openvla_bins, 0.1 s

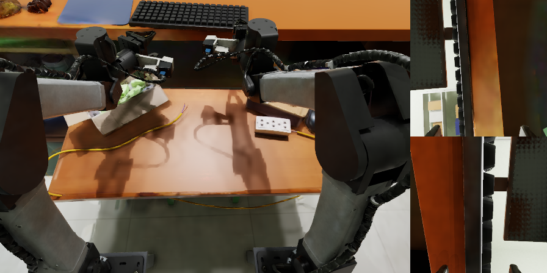R 98 -305 592, -11 -81 58, -1 -59 -81, 47. L -147 -258 577, 48 -67 56, -8 61 79, 61. Camera 572, 2 -47 -88

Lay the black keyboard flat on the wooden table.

128 127 129 127 128 128 130 131 129 127 129 129 128 169
